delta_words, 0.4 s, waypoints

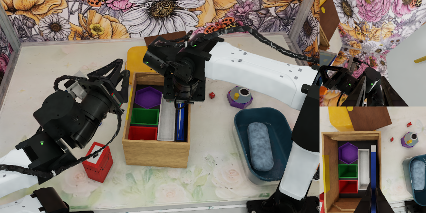R 63 620 517, 3 91 41, 100 0 -7, 7. L -86 466 470, 45 -15 88, -35 -94 2, 32. Camera 813, 0 79 61, 100 0 0

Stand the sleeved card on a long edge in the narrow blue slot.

R left 1 down 12 away 3 tipnear 4 ccw 1 tipleft 1 close 7 L right 0 tipaway 0 open 1
